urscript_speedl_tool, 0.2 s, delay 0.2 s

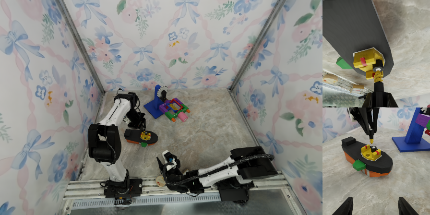R 14 732 242, -50 26 83, 85 0 52, 55. L -104 710 402, 37 92 -12, 42 -5 91, 16. Camera 859, 1 78 62, 100 -1 0

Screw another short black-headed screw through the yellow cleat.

speedl(in_tool([0.000, 0.000, 0.000, 0.00, 0.00, 0.00]), a=5) # right
rq_move(101) # right
speedl(in_tool([0.010, 0.002, 0.023, 0.00, 0.01, 0.01]), a=5) # left
rq_move(255) # left
